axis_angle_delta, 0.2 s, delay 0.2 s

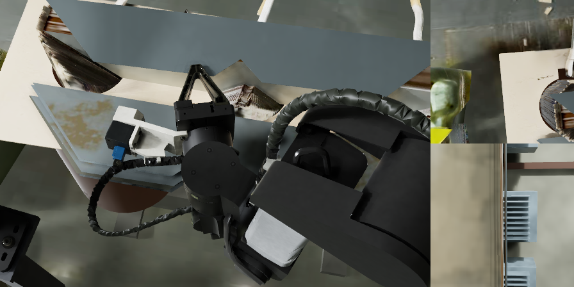R 245 57 97, 91 41 -4, 4 1 100, 2. L 278 354 312, 47 0 -88, 1 -100 0, 93. Camera -96 -66 705, 39 11 -91, 28 -96 0

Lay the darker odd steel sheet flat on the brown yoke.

right position: 0.1 -0.3 -0.1; rotation: 0.05 -0.02 -1.00 0.8; gripper: 1.5
left position: 0.0 0.0 0.0
